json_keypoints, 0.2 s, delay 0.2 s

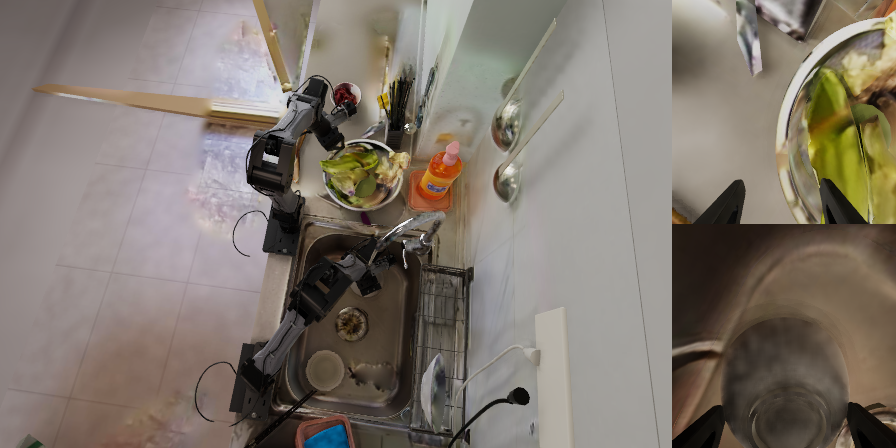R 265 138 69, 22 11 -97, 51 -86 2, 90. L 113 502 318, 45 16 -88, 57 -81 15, 56. Camera 203 -189 1428, -5 35 -94, 99 14 0
{"right": {"points": [238.8, 125.7, 185.6, 236.9, 185.6, 68.1, 292.4, 91.0, 70.1]}, "left": {"points": [58.0, 482.0, 422.8, 134.3, 470.7, 323.3, 90.7, 532.3, 312.1]}}

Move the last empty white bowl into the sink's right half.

{"right": {"points": [239.5, 126.1, 207.5, 249.6, 169.4, 90.9, 284.0, 110.4, 92.0]}, "left": {"points": [57.8, 481.9, 422.9, 134.4, 470.6, 323.4, 90.4, 532.7, 312.3]}}
